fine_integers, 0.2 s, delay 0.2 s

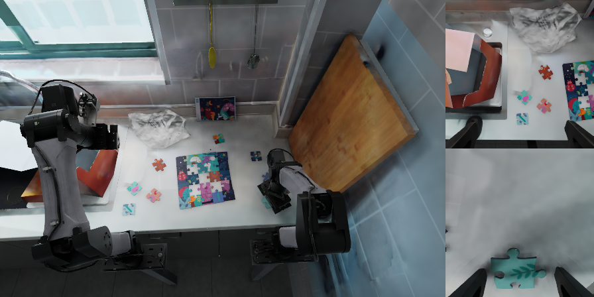R 174 -239 13, -1 0 -100, -91 -42 1, 73. L 272 301 313, 49 2 -87, 1 -100 -2, 92. Camera -163 -34 919, 54 -3 -84, -4 -100 1
17379,-23935,1319,26463,-16896,-142,7287,27190,30089,31262,-30205,-64,-7847,9200

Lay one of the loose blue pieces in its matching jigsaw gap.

17383,-23945,1317,26452,-16895,-150,6266,27188,30087,31263,-30206,-64,-7848,9200
